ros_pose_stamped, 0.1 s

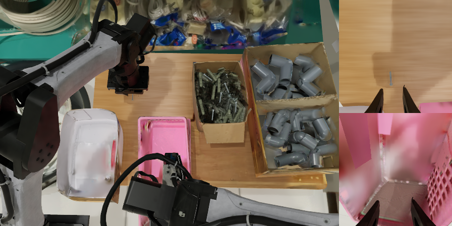R 66 10 73, -2 15 -99, 7 -99 -15, 42. L 377 114 35, 0 -1 -100, 0 -100 1, 25. Camera 59 4 729, 35 1 -94, 2 -100 0
right_pose: {position: {x: 0.0660, y: 0.0098, z: 0.0726}, orientation: {x: -0.996, y: -0.035, z: 0.006, w: 0.077}}
right_gripper: {position: 0.0420}
left_pose: {position: {x: 0.3770, y: 0.1142, z: 0.0350}, orientation: {x: 1.000, y: -0.001, z: 0.001, w: 0.005}}
left_gripper: {position: 0.0255}

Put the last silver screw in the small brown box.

right_pose: {position: {x: 0.0660, y: 0.0101, z: 0.0725}, orientation: {x: -0.996, y: -0.036, z: 0.006, w: 0.077}}
left_pose: {position: {x: 0.3711, y: 0.1229, z: 0.0156}, orientation: {x: 1.000, y: 0.004, z: -0.011, w: -0.003}}
left_gripper: {position: 0.0261}
